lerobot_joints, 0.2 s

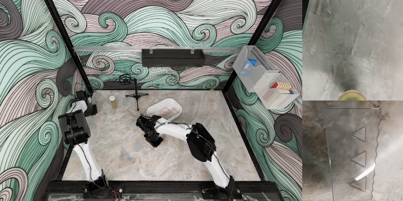R joints 54 130 104 -65 0 98, 250 44 31, -1 -1 -100, -69 -72 1, 30. L joints 21 125 94 -35 2 5, 476 486 43, 39 12 -91, 28 -96 0, 25. Camera -121 54 884, 65 1 -76, 1 -100 0
{"right_j1.pos": 53.9, "right_j2.pos": 129.8, "right_j3.pos": 103.6, "right_j4.pos": -64.6, "right_j5.pos": -0.3, "right_j6.pos": 98.5, "right_grip.pos": 32, "left_j1.pos": 21.4, "left_j2.pos": 124.7, "left_j3.pos": 93.6, "left_j4.pos": -34.8, "left_j5.pos": 2.2, "left_j6.pos": 4.7, "left_grip.pos": 26}

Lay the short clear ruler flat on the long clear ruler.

{"right_j1.pos": 52.6, "right_j2.pos": 121.5, "right_j3.pos": 96.8, "right_j4.pos": -66.0, "right_j5.pos": -0.2, "right_j6.pos": 90.8, "right_grip.pos": 30, "left_j1.pos": 19.5, "left_j2.pos": 116.3, "left_j3.pos": 92.9, "left_j4.pos": -38.0, "left_j5.pos": 6.2, "left_j6.pos": 11.2, "left_grip.pos": 24}
